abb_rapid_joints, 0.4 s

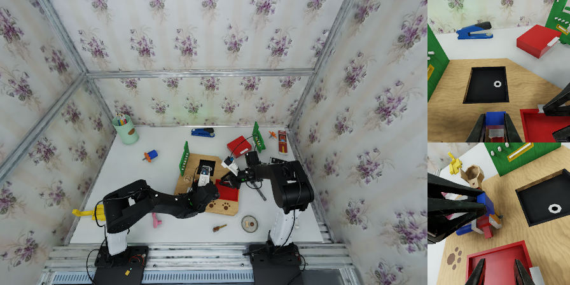R joints 10 108 50 -10 -58 -36, 314 -108 62, 6 86 -50, 87 -30 -40, 30. L joints -62 112 51 25 -47 -28, 316 -29 87, 91 -14 -39, -16 -99 -1, 19. Camera -127 -60 887, 64 -1 -77, -1 -100 0
T_ROB_R: MoveAbsJ [9.7,107.5,49.7,-10.0,-57.6,-36.0], vmax, fine, tool0;
T_ROB_R: g_MoveTo 30.1;
T_ROB_L: MoveAbsJ [-62.1,111.8,51.3,24.6,-47.3,-27.7], vmax, fine, tool0;
T_ROB_L: g_MoveTo 19.3;

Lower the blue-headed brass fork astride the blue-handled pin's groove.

T_ROB_R: g_MoveTo 29.7;
T_ROB_L: MoveAbsJ [-62.1,113.7,50.7,27.1,-47.3,-27.8], vmax, fine, tool0;
T_ROB_L: g_MoveTo 0.0;
